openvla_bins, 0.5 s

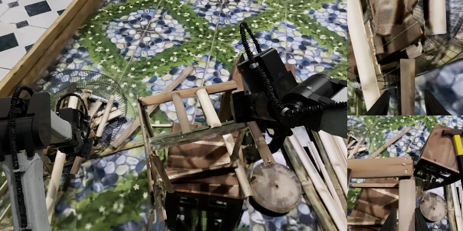R 167 -27 646, -12 -5 99, 98 -17 11, 24. L -354 125 983, -19 27 94, 96 26 12, 48. Camera 961, 0 -59 -80

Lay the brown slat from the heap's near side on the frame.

128 128 128 128 128 128 55 124 141 149 128 128 128 131
